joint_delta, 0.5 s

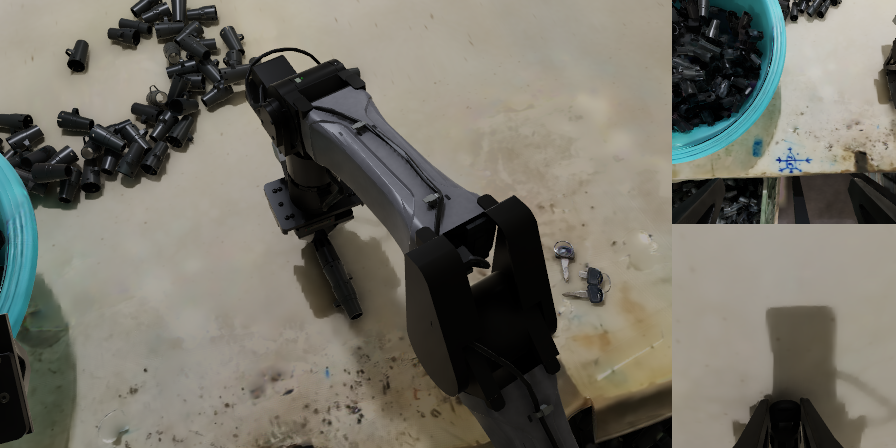R joints 15 147 136 -76 1 7, 486 -62 21, 3 0 -100, 13 -99 0, 22. L joints 12 78 100 -83 6 11, 283 233 310, 48 1 -88, -1 -100 -2, 92. Camera 107 23 700, 48 -14 -86, -28 -96 0

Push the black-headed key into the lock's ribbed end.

R501504511491500501518
